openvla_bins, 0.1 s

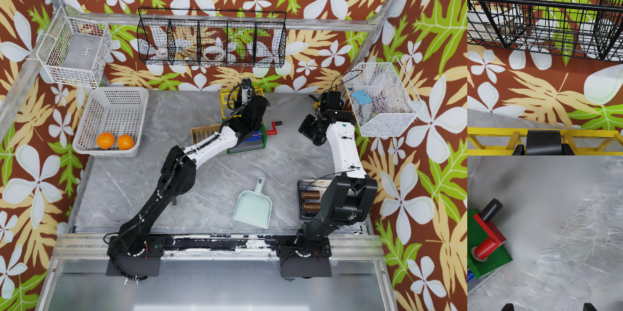R 277 -86 965, -12 6 99, 83 55 7, 45. L 37 -251 993, -18 -79 58, 98 -15 10, 23. Camera 981, 2 -49 -87

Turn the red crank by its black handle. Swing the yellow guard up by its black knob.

128 128 128 128 128 128 128 128 130 127 127 127 128 35
